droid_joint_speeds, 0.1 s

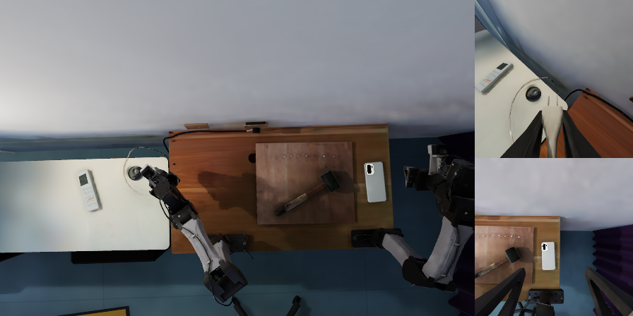R joints -13 76 99 -85 -4 -12, 272 -354 309, 45 -1 -89, 0 -100 2, 92. L joints 35 71 41 -5 -6 -5, 293 541 157, 60 56 -58, 68 -73 -1, 28. Camera 271 238 1450, 5 0 -100, -4 -100 0

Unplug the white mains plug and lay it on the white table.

[0.00, 0.00, 0.00, 0.00, 0.00, 0.00, 0.00, 0.58, 0.68, 0.27, 0.44, 0.10, 0.02, 1.00]
